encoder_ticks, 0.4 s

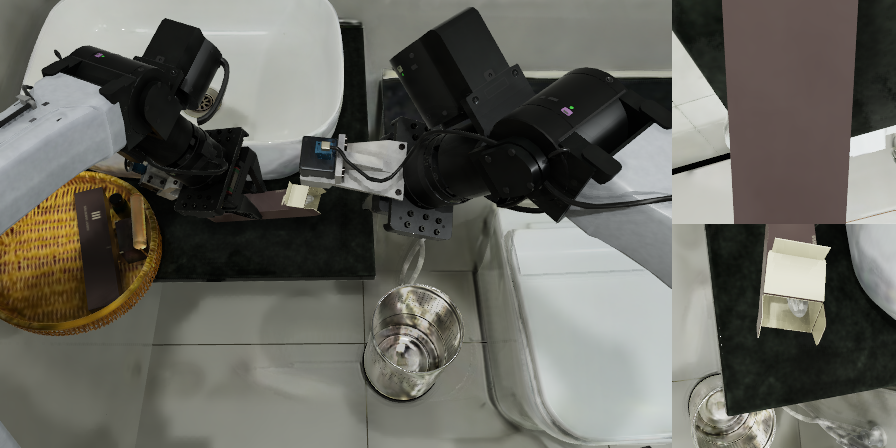R joints 39 90 89 -58 -8 -48, 293 -46 236, 31 43 -84, 95 -9 31, 18. L joints -23 106 89 -59 26 -100, 343 91 140, 4 -48 -88, 96 -23 17, 27. Camera 0 -2 701, 49 -1 -87, 0 -100 1
2487,3073,3062,1393,1958,1499,18,1792,3255,3059,1380,2338,906,27

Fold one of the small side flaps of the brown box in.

2472,3052,2974,1525,1902,1557,17,1764,3237,3051,1411,2210,878,25
